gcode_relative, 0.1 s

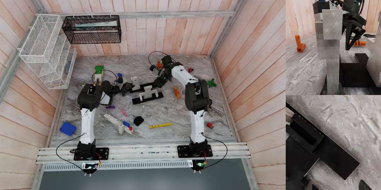R 457 -115 61, 18 39 -91, 79 -60 -10, 61. L 434 60 71, 27 -96 1, -96 -27 -2, 12. Camera -148 -5 966, 49 0 -87, -2 -100 -1

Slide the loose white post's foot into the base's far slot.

T1 G91 G1 X0.0 Y0.0 Z0.0 A0.0 B0.0 C0.0 S61.1
T2 G91 G1 X0.0 Y0.0 Z0.0 A0.0 B0.0 C0.0 S0.0
